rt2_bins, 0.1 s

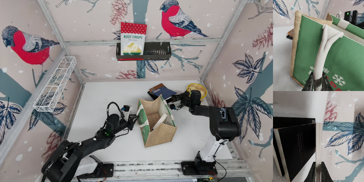R 464 -225 114, 71 59 -38, 34 18 92, 8. L 276 59 168, 59 -77 -25, -71 -64 31, 14. Camera -121 56 899, 64 0 -77, -2 -100 -2

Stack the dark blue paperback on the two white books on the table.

0 127 127 122 128 128 128 255 128 128 128 128 128 128 227
